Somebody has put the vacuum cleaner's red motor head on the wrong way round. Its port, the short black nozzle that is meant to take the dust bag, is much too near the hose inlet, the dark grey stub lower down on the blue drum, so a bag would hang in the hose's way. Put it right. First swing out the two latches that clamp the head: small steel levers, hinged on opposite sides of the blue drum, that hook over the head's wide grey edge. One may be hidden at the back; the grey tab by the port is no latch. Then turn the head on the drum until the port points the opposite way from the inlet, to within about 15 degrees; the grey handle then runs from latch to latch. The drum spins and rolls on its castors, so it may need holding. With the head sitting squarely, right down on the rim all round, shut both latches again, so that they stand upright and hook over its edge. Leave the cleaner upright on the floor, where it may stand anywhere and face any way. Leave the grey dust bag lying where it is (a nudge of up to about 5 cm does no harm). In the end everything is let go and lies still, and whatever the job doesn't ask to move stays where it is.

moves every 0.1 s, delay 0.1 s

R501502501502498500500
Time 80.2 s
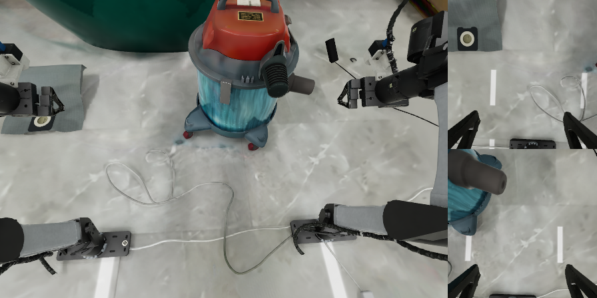C561 R593605347495587548600500510093 L396606334495588547600501509093

R501503503503496500500
R501506506507490501500
R500506509511485502500
R498506513515480503500
R495504518518476504500
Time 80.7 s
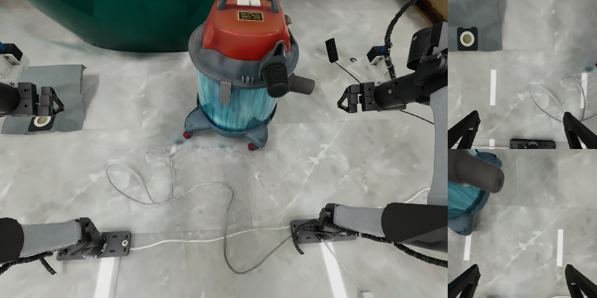C561 R595610348492586550599501515093 L396606334495588547600501509093

R492503523520474505500
R490503525520473505500
R488502526521472506500
R487502526521472507500
R486504527519472508500
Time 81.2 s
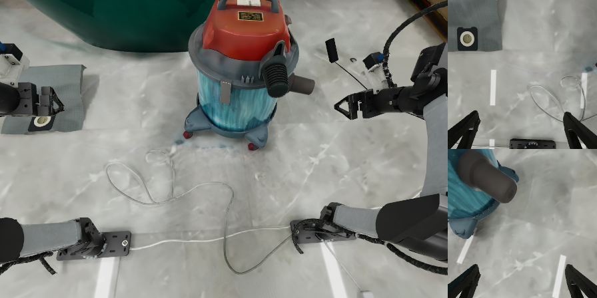C561 R596616355472575560592502539093 L396606334495588547600501509093

R486506527518472509500
R484505527518472511500
R482505526518473512500
R479504525517474512500
R478503522516476512500
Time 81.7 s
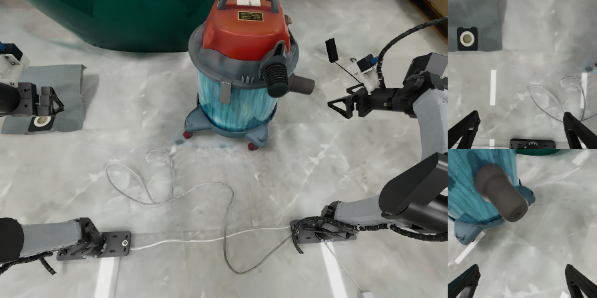C561 R593622366447561559576503565093 L396606334495588547600501509093

R481500517513481510500
R482497513511484510500
R482494511510486509500
R483493510509487508500
R485492509508489507500
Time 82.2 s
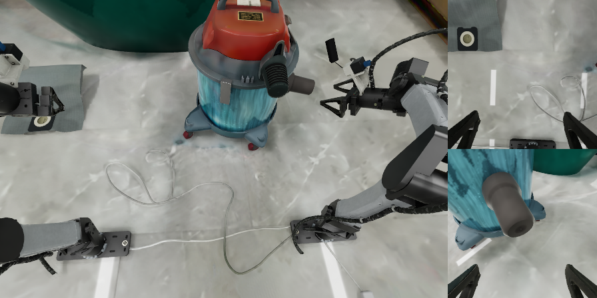C561 R589627372431549554563503578093 L396606334495588547600501509093

R487491508507490507500
R489490505506492506500
R490490505505492506500
R489492505504492506500
R488492505504492506500
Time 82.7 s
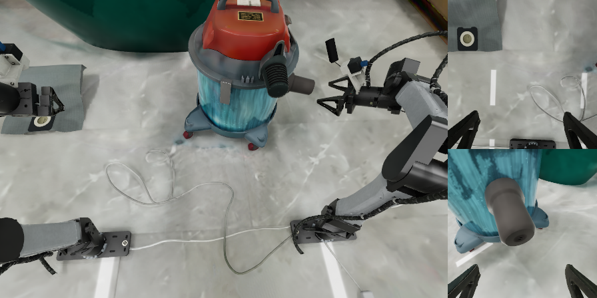C561 R587627375426544551557500582093 L396606334495588547600501509093

R489493502502494506500
R491492500502495505500
R493491499501496505500
R493491499501497505500
R493493498500497505500
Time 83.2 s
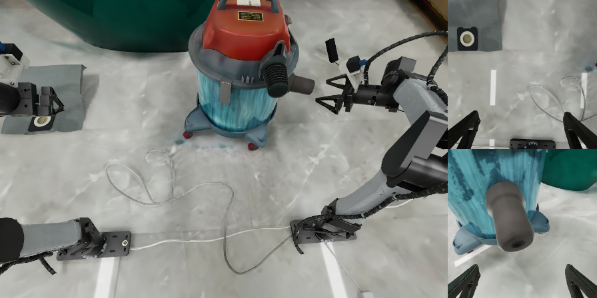C561 R586627377423541549553499584093 L396606334495588547600501509093

R493493498500497505500
R494494498500498504500
R496496499500498503500
R498498499
hold
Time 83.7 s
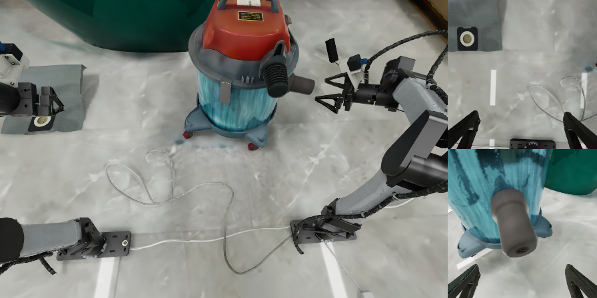C561 R585626377421538547551500586093 L396606334495588547600501509093

hold
hold
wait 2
R497502503
R494503506
R488504509
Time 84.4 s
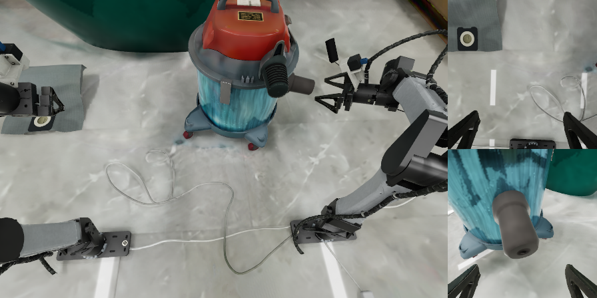C561 R584625377420537547551501586093 L396606334495588547600501509093

R485507511
R483510511
R482511510498502499500
R481510510498502498500
R480508509499502497500
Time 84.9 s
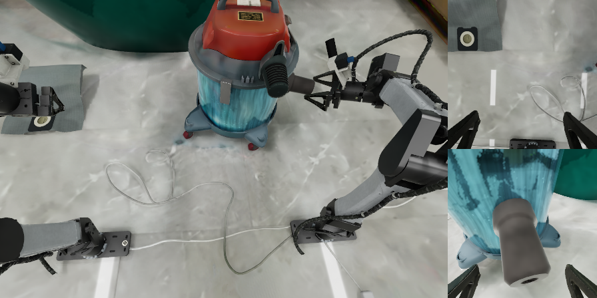C561 R575627380417536543547502588093 L396606334495588547600501509093

R482507502499503496500
R485506496498503495500
R490502485499504494500
R494497477500504493500
R494497468500504493500
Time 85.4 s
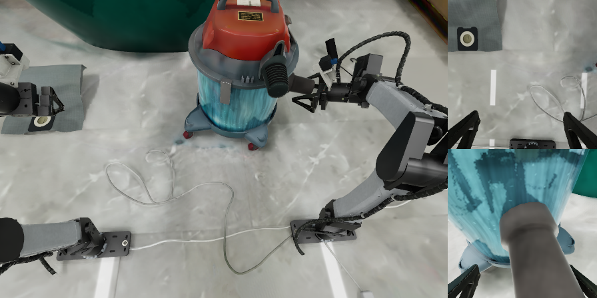C561 R567630378418539541545504589093 L396606334495588547600501509093

R492496462499504494500
R488496457498502495500
R486496455498501495500
R488497462498500496500
R487499462497499495500
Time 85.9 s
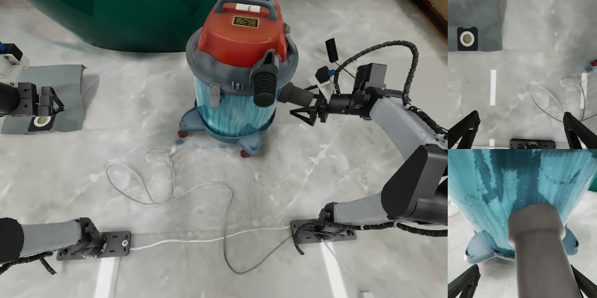C561 R563629364421545541547501588093 L396606334495588547600501509093

R486501460497498495500
R486503459497498495500
R482503455497496495500
R480503454496494495500
R481504457496493495500
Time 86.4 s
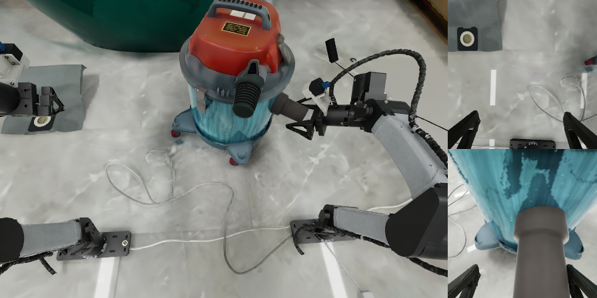C561 R557627350422550537543500590093 L396606334495588547600501509093

R479505458496495496500
R477506459497496497500
R478506462497498497500
R476506465497501499500
R475506469497505499500
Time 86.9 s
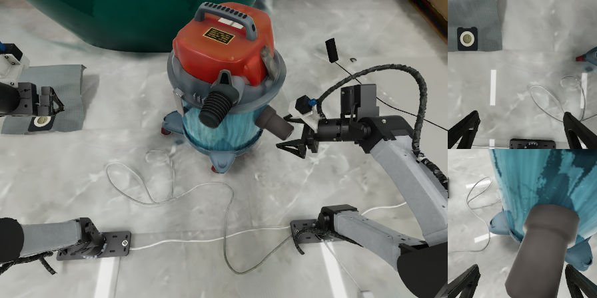C561 R546626333420553527532499595093 L396606334495588547600501509093

R478506477498507500500
R477506481497510501500
R475505486498512501500
R484504496499513501500
R482504498499514502500
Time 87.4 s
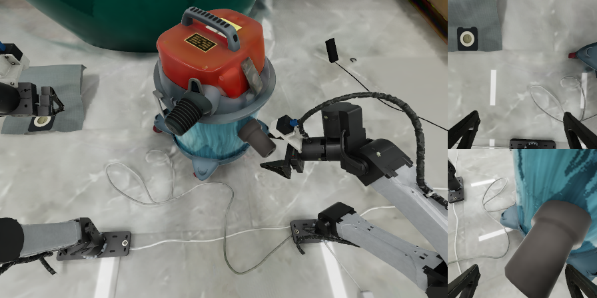C561 R534627319419554524529499596093 L396606334495588547600501509093

R478503500500516503500
R470500499503517504500
R466496499504518507500
R467495503504521509500
R468493508505524510500
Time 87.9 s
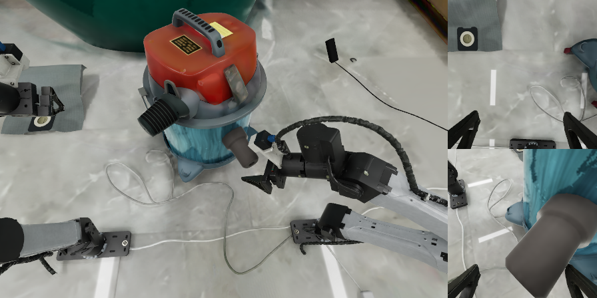C561 R522629310421555528534500594093 L396606334495588547600501509093

R470492512505526511500
R474491515506526512500
R484489517505522512500
R488486517505520513500
R490484515505519513500
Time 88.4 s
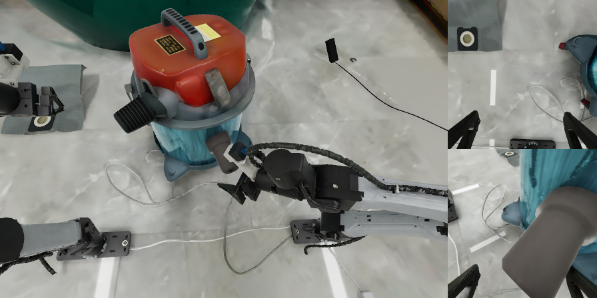C561 R510632308426552542548497588093 L396606334495588547600501509093

R489486513505517512500
R491486512504514511500
R493485511504512511500
R493484509503511511500
R491484508504511511500
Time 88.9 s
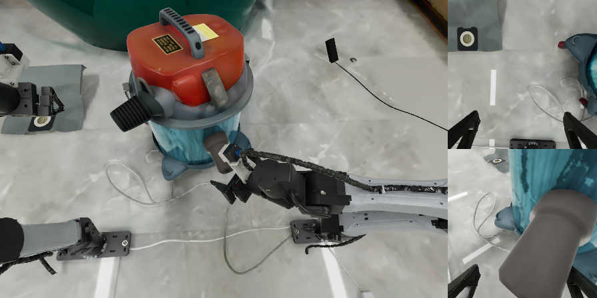C561 R507632309430549552557495582093 L396606334495588547600501509093

R491483508503510511500
R491483507503510511500
R491481507503509512500
R492480506502508512500
R494479507502507511500
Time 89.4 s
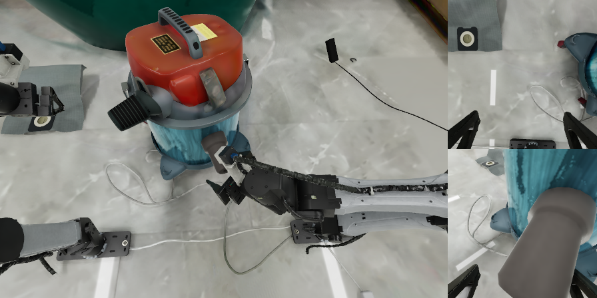C561 R505633309433546558562493578093 L396606334495588547600501509093

R495479506501506511500
R496479506501505511500
R496479506502505511500
R496479506502505510500
R496480506502504510500
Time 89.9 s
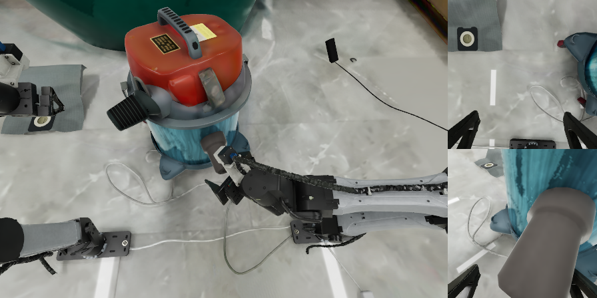C561 R504633309433546559564495577093 L396606334495588547600501509093

R497482505502503508500
R498486503501502506500
R499490502501501504500
R499493501
R500496500
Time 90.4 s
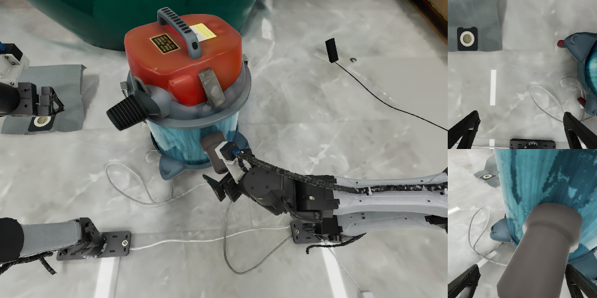C561 R503629311432540562567498575093 L396606334495588547600501509093

R500497500
hold
hold
R501504499
R501505499
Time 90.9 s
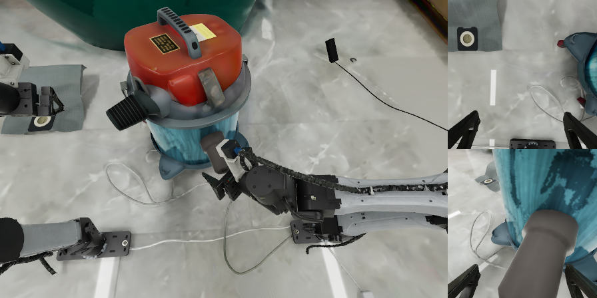C561 R503627311431538562567500574093 L396606334495588547600501509093

R501505499
R501505499
R501504499
R501504500
R504497498501500500500 L502501500502501500500
R506489496502499502500 L504501500504501500500
R514478497504499504500 L508501501508502501500
R521470498506498506500 L511497502513503501500
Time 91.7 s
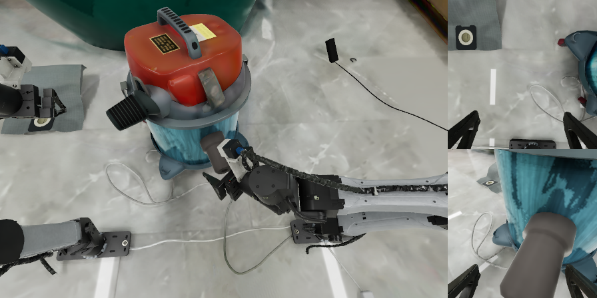C561 R503624310430536562566500575093 L397608334495588547600501509093

R521476499506498504500 L511494503514503501500
R526485506505498501500 L511493505516503501500
R530497514504498498500 L513494508517504500500
R533504518503499496500 L514496509517504500500
R534508520502497495500 L516493510520505500500
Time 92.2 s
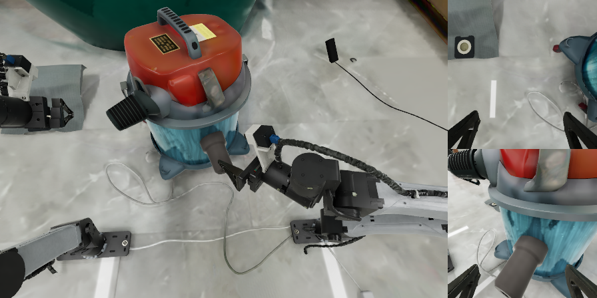C561 R514609313425521563565503576093 L401611332495581558600502506093

R530511519501495495500 L518492511523506500500
R518518513500495493500 L515490510519505499500
R512520510499493493500 L516488510521505499500
R510519511498492494500 L517487512523505499500
R515520520498493495500 L521492510525506499500
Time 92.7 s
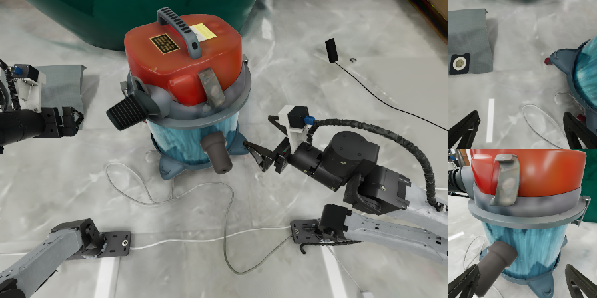C561 R527604322425515564565501576093 L406612333498568573600502501093

R515518521498493496500 L522487510527506498500
R510518520498490498500 L522483511528506498500
R508515521499489500500 L521481512528506498500
R505514527500489501500 L519480511527505498500
R503513530500489502500 L517479510526504497500
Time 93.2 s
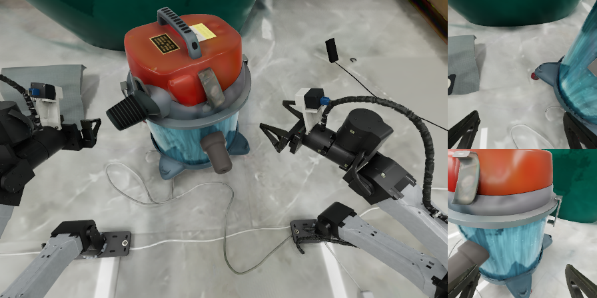C561 R537605335426515565566499575093 L416615334507547588600500491093

R500511524500489502500 L513478509523503497500
R498507526501490503500 L512477507521502497500
R498505530502490504500 L512479507520502497500
R499500535504492505500 L513481505520503497500
R498496539505493505500 L513481504520503497500
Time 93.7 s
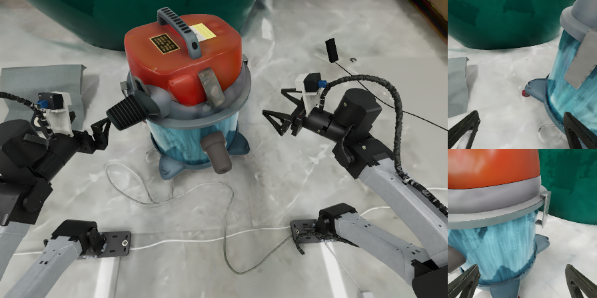C561 R539610350421515559560502580093 L422614335514527595599500485093

R494490539507493506500 L513479503521503497500
R492488537507494506500 L514478503520503497500
R492491533506495506500 L513477502517502497500
R492493528504496505500 L512477502514502497500
R493495524502497505500 L510478501512502497500
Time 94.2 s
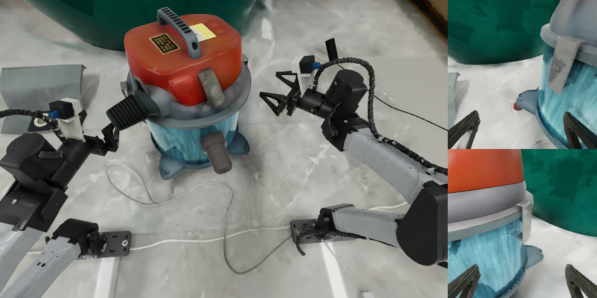C561 R537609365417508555555500584093 L429613336521512597598501479093

R494497520501498504500 L507484501510501497500
R495500517499499504500 L506488501508501498500
R497502513498500503500 L504490501506500498500
R497503512497500503500 L504490501505500498500
R497504511497500503500 L505491501504501498500
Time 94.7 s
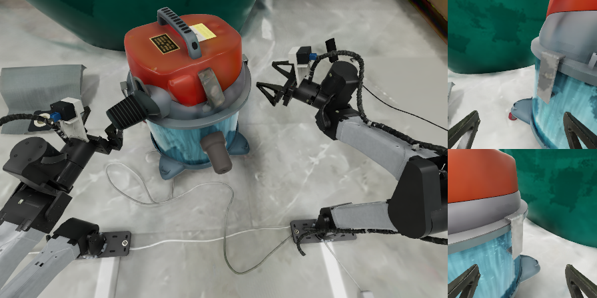C561 R535607372415502553553497585093 L432610337524504597597500476093

R496506512496500502500 L506493502503501499500
R496508512496500502500 L506494502
R496507513496500502500 L506493501502501499500
R497508510496500502500 L503492501503501499500
R498508507495500502500 L501491501503500499500
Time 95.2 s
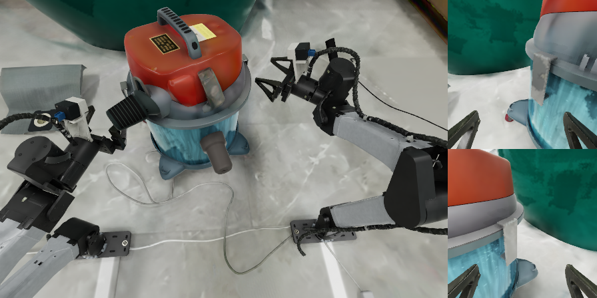C561 R535606375415501553553497585093 L434611337526504597597500474093

R498508504495500502500 L500491500503500499500
R499508504495500501500 L501491500503500499500
R499508504495500501500 L500491500503500499500
R499509504495500501500 L500491500503500499500
R499508504495500501500 L500491500503500499500
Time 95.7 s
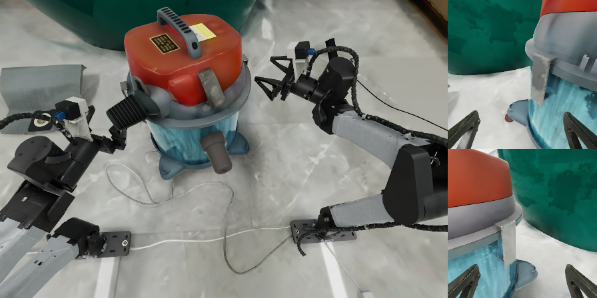C561 R534606376415500553553498585093 L435610337526504597597500474093

R499506502497500501500 L500492500
R499503501 L500494500
L500495500
L500496500
L500497500
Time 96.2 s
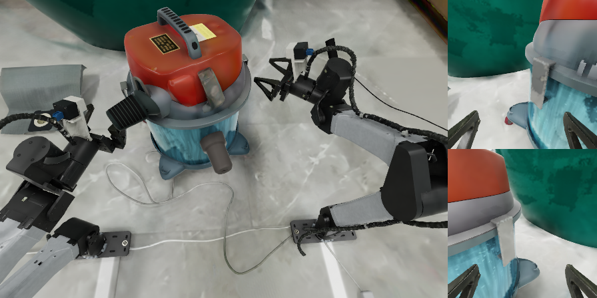C561 R534608377415501553553501585093 L435609337526501597597500474093

L500498500
hold
hold
hold
R491503505 L505499511
R482505511499499499500 L509498523
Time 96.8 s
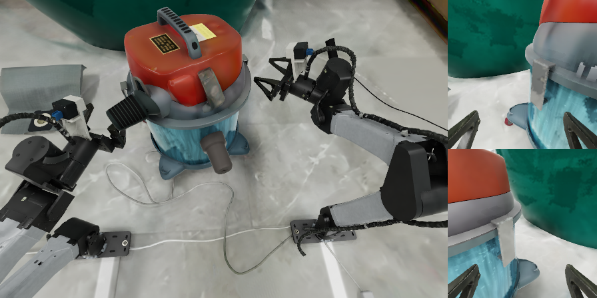C561 R534608377415501552552501585093 L435608337526501597597500474093

R479504516 L507498529
R482498521 L503497527
R490495522 L497492521504501499500
R493494522 L493488517505501498500
R498495518 L494487512505502498500
